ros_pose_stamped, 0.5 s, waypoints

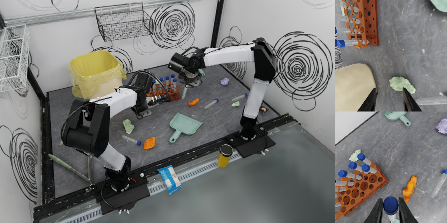R 320 -148 167, 61 -29 -74, -61 -76 -21, 20. L 254 121 128, 54 -20 -82, -83 2 -56, 34. Camera -439 297 792, 66 -29 -69, -40 -92 0
right_pose: {position: {x: 0.3197, y: -0.1478, z: 0.1672}, orientation: {x: 0.866, y: -0.343, z: 0.363, w: 0.025}}
right_gripper: {position: 0.0202}
left_pose: {position: {x: 0.2538, y: 0.1209, z: 0.1281}, orientation: {x: -0.645, y: 0.702, z: -0.269, w: 0.140}}
left_gripper: {position: 0.0345}

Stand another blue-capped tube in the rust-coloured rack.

right_pose: {position: {x: 0.3633, y: -0.1430, z: 0.2094}, orientation: {x: 0.802, y: -0.299, z: 0.514, w: 0.049}}
right_gripper: {position: 0.0056}
left_pose: {position: {x: 0.2065, y: 0.1488, z: 0.1202}, orientation: {x: -0.508, y: 0.839, z: -0.138, w: 0.137}}
left_gripper: {position: 0.0356}
